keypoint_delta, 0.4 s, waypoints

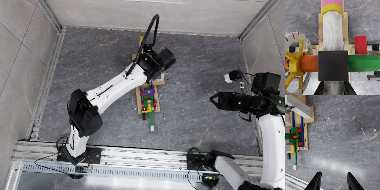R 320 633 213, -33 85 40, 94 33 7, 44. L 30 675 361, -7 87 48, 99 2 12, 26. Camera 829, 1 94 34, 100 -1 0

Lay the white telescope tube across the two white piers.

R500499500496499499505502499 L500504500488501497509501500
